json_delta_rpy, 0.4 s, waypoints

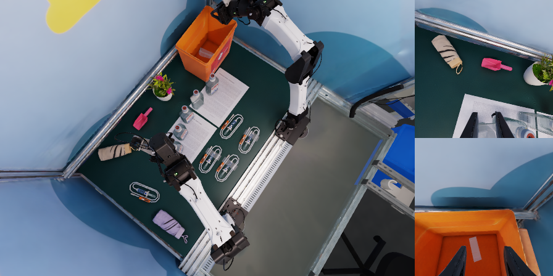R 589 -399 298, 83 0 -56, 1 -100 0, 40. L 450 213 255, 77 4 -64, 23 -95 22, 21. Camera 211 167 941, 11 -14 -98, -80 -60 0

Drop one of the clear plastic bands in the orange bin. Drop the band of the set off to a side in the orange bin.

{"right": {"position": {"x": 0.0, "y": 0.0, "z": -0.3}}, "left": {"position": {"x": 0.0, "y": -59.6, "z": 47.1}, "rotation": {"roll": 0.2, "pitch": -14.1, "yaw": -9.9}, "grip": 0.22}}
